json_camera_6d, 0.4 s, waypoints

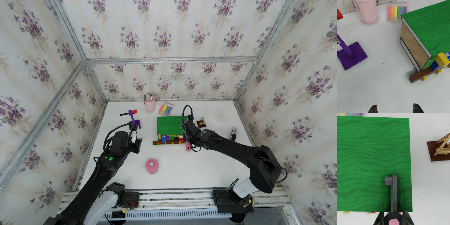R 128 123 863, -3 -3 100, 100 -6 3, 24. L -177 151 793, 27 -21 94, 94 25 -21, 39. Camera 884, 0 -64 -77
{"right": {"position": [0.128, 0.123, 0.863], "rotation": [-0.063, -0.997, -0.036, 0.998, -0.064, 0.029], "gripper": 0.024}, "left": {"position": [-0.177, 0.151, 0.793], "rotation": [0.193, -0.944, -0.268, 0.944, 0.252, -0.211], "gripper": 0.039}}

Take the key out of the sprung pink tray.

{"right": {"position": [0.129, 0.121, 0.871], "rotation": [-0.059, -0.997, -0.044, 0.998, -0.060, 0.033], "gripper": 0.000}, "left": {"position": [-0.177, 0.151, 0.794], "rotation": [0.192, -0.945, -0.267, 0.945, 0.251, -0.211], "gripper": 0.040}}
